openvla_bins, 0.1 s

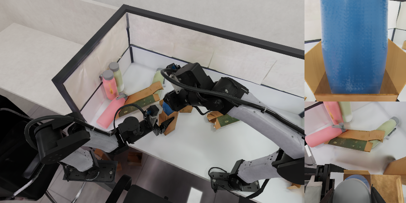R 68 -17 681, -44 -3 90, 81 -46 38, 43. L 62 50 775, 82 -47 33, 57 69 -44, 62. Camera 845, 0 -54 -84

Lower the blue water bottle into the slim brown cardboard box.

128 130 132 126 131 127 111 129 129 128 128 128 129 165
